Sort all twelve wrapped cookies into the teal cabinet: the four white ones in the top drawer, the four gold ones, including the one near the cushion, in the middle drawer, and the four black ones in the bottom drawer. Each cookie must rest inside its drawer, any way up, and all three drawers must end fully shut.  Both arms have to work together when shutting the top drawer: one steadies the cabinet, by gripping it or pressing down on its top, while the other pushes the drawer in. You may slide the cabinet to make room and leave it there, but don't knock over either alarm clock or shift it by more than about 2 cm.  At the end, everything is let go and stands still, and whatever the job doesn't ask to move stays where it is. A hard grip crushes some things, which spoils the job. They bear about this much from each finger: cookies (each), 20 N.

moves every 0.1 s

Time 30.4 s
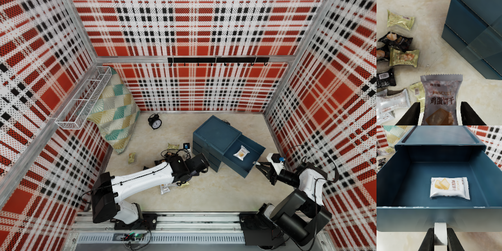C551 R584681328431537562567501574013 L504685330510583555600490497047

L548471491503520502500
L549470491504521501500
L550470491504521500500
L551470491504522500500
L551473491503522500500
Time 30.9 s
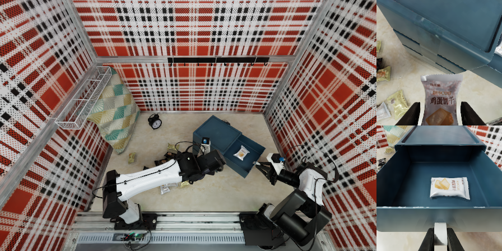C551 R584681328431537562567501574013 L523668327528577557595487472047

L552476491503522500500
L550486495502521501500
L550494498502520501500
L548499501502519501500
L550504505502519499500
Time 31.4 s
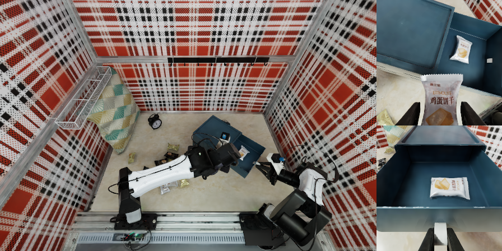C551 R584681328431537562567501574013 L539659327540574555588487454047

L553505508502519497500
L555506511503519496500
L556506514503518495500
L555506517503518495500
L555505517503518494500
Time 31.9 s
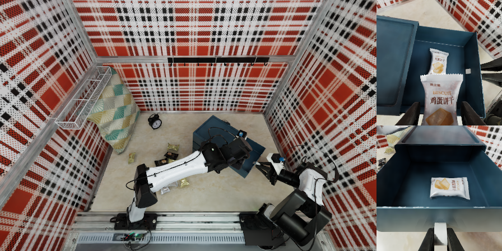C551 R584681328431537562567501574013 L557660332552570548576488436047

L553511517503517495500
L551517517502517495500
L548522517502516496500
L540530517500512497500
L532532515499509498500
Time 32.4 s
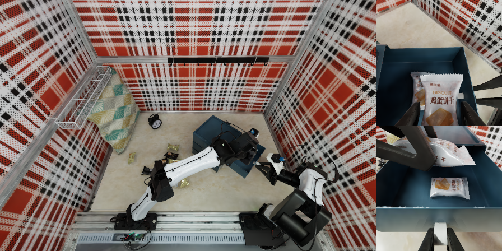C551 R584681328431537562567501574013 L571665338560568543566488426047

L526532513499506498500
L523527511499505498500
L519518508499504497500
L517515508499504496500
L515513508499504496500
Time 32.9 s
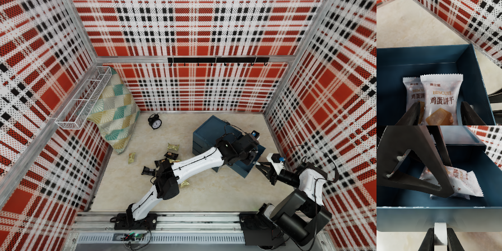C551 R584681328431537562567501574013 L575674341560569541565488425047

L515515509499503496500
L514518508499503498500
L514519507499503498500
L514517506499503498500
L514515506499503497500
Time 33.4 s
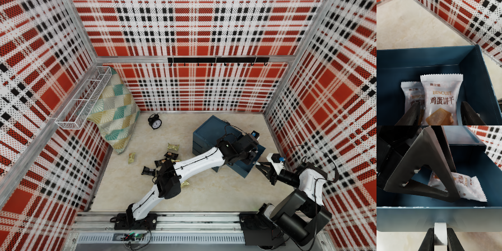C551 R584681328431537562567501574013 L577677343560569541565488425047

L514514506499503497500
L513514506499503497500
L512512506499503497514
L511510505499503497510
L510509504499503497505
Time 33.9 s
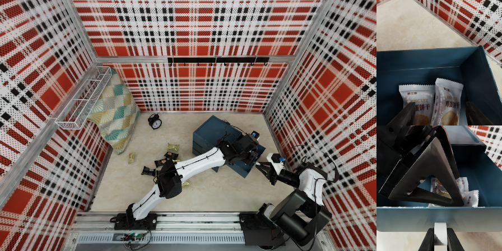C551 R584681328431537562567501574013 L578679344560569541565488425059

L510509503499503497500
L510510503499503498500
L509511503499503498500
L508511503499503499500
L505507502
